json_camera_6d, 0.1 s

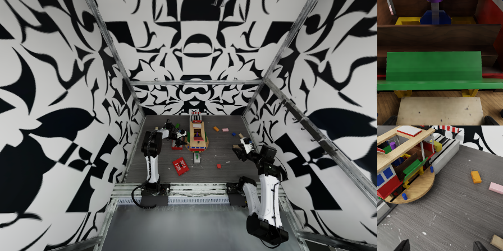R 331 152 728, -48 -30 82, 84 -42 34, 54. L -22 128 953, 92 27 29, -4 78 -62, 74. Camera 904, 1 -62 -78
{"right": {"position": [0.331, 0.152, 0.728], "rotation": [-0.245, -0.856, -0.455, 0.840, -0.422, 0.342], "gripper": 0.054}, "left": {"position": [-0.022, 0.128, 0.953], "rotation": [0.396, -0.560, -0.728, -0.039, 0.782, -0.623], "gripper": 0.074}}

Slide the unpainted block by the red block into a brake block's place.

{"right": {"position": [0.330, 0.152, 0.728], "rotation": [-0.243, -0.857, -0.455, 0.840, -0.421, 0.343], "gripper": 0.055}, "left": {"position": [-0.019, 0.126, 0.957], "rotation": [0.404, -0.570, -0.715, -0.020, 0.776, -0.630], "gripper": 0.033}}
